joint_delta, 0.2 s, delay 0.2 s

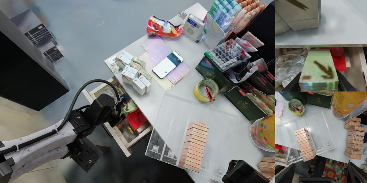R joints -12 77 99 -85 -6 -11, 273 -243 766, 48 2 -88, 2 -100 -2, 92. L joints -8 58 10 0 4 5, 243 158 473, 64 -17 -75, -25 -97 0, 56. Camera 150 -1 1218, 25 20 -95, 64 -77 0

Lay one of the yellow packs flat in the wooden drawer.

L498824461825493503498
